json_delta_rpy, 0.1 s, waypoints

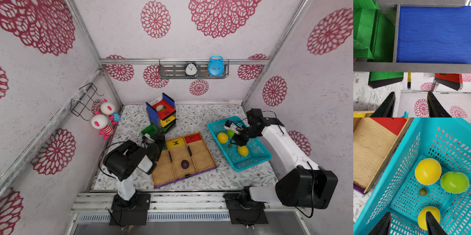R 293 -284 163, 23 23 -95, 76 -65 2, 50. L 375 151 132, 98 -19 -1, 1 0 100, 48. Camera -61 61 800, 64 0 -77, -1 -100 0

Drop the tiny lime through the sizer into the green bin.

{"right": {"position": {"x": 14.3, "y": -37.5, "z": -17.3}, "rotation": {"roll": 1.3, "pitch": 0.3, "yaw": 9.5}, "grip": 0.53}, "left": {"position": {"x": -0.2, "y": -0.9, "z": -0.1}, "rotation": {"roll": 0.0, "pitch": 0.1, "yaw": -0.2}, "grip": 0.54}}
